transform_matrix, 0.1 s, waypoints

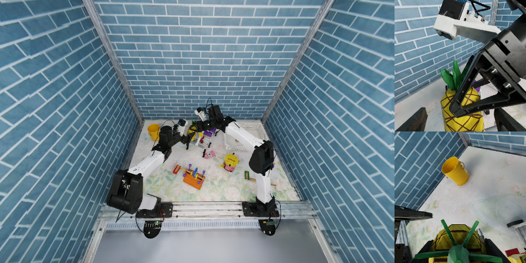R 430 86 242, 26 81 -53, 63 -56 -54, 60. L 397 115 260, 74 -65 -17, -67 -74 -6, 80. Camera -138 74 864, 65 -1 -76, -1 -100 1
right matrix: 0.732 0.629 0.261 0.430 0.191 -0.557 0.808 0.086 0.653 -0.542 -0.528 0.242; gripper: 0.060
left matrix: 0.088 -0.669 0.738 0.397 -0.155 -0.741 -0.653 0.115 0.984 -0.057 -0.169 0.260; gripper: 0.080

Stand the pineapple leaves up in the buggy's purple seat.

right matrix: 0.721 0.627 0.295 0.441 0.169 -0.571 0.803 0.055 0.672 -0.529 -0.518 0.265; gripper: 0.048
left matrix: 0.118 -0.739 0.663 0.386 -0.335 -0.659 -0.674 0.111 0.935 -0.142 -0.325 0.219; gripper: 0.073
